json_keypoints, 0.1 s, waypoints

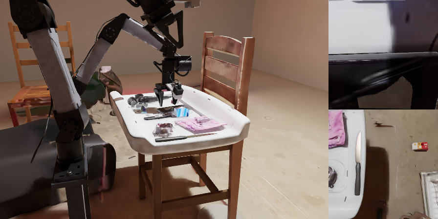R 272 -269 323, 48 0 -88, 0 -100 0, 92. L 408 201 36, -1 1 -100, -98 -17 1, 67. Camera 56 -914 345, 27 92 -28, 96 -29 -1
{"right": {"points": [214.4, -269.0, 428.2, 272.4, -212.5, 323.4, 272.4, -324.5, 322.8]}, "left": {"points": [409.1, 200.6, 156.5, 365.0, 193.8, 37.0, 450.4, 208.8, 36.0]}}

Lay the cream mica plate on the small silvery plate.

{"right": {"points": [214.3, -268.9, 428.3, 272.3, -212.4, 323.5, 272.3, -324.4, 322.9]}, "left": {"points": [409.9, 195.7, 141.0, 366.9, 188.5, 21.0, 452.7, 204.0, 21.0]}}
